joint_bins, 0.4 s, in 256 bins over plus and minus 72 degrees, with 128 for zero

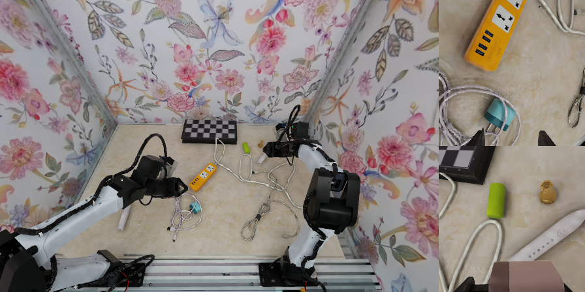R joints -9 108 80 -29 -28 -9, 474 -302 117, 55 38 -74, 24 -92 -30, 59. L joints -30 76 52 -30 19 -32, 266 86 133, 32 -56 -76, -18 -83 53, 42. Camera -57 -57 796, 63 -1 -77, 0 -100 1

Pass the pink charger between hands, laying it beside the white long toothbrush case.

124 174 195 86 149 91 50 114 144 146 100 102 101 116
